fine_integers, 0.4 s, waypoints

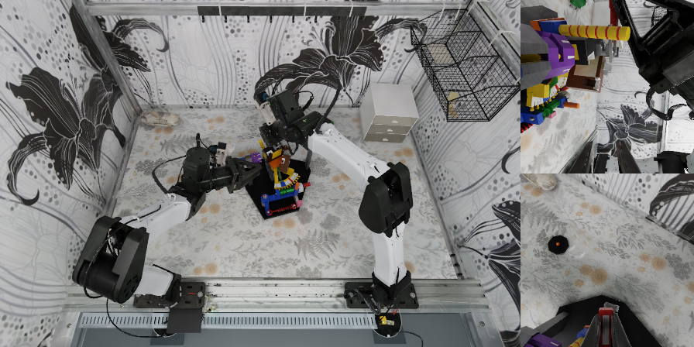R 457 21 203, 58 37 -73, 55 -83 2, 11. L 310 57 202, 37 -90 -23, 8 -22 97, 19. Camera -125 39 903, 52 1 -86, 0 -100 -1
45689,2103,20340,-26328,-8078,-10514,1118,31036,5692,20221,17809,3466,2813,1936

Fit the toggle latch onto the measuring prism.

45643,2172,19538,-26316,-8130,-10469,0,31024,5697,20279,17823,3506,2831,1955
